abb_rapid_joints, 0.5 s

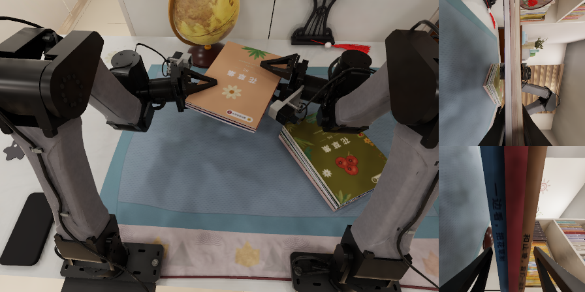R joints -2 119 48 70 -73 -93, 409 -75 141, 32 95 1, -2 0 100, 67. L joints -3 118 45 76 77 -90, 374 49 140, 17 -99 -1, -3 -1 100, 18. Camera -35 -2 548, 51 5 -86, 6 -100 -2
T_ROB_R: MoveAbsJ [-1.5,118.6,47.5,69.7,-73.4,-93.2], vmax, fine, tool0;
T_ROB_R: g_MoveTo 67.0;
T_ROB_L: MoveAbsJ [-2.7,118.0,45.1,75.5,76.8,-90.0], vmax, fine, tool0;
T_ROB_L: g_MoveTo 17.9;

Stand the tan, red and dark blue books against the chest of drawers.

T_ROB_R: MoveAbsJ [-1.4,119.0,47.6,71.3,-71.9,-92.2], vmax, fine, tool0;
T_ROB_R: g_MoveTo 67.6;
T_ROB_L: g_MoveTo 0.0;
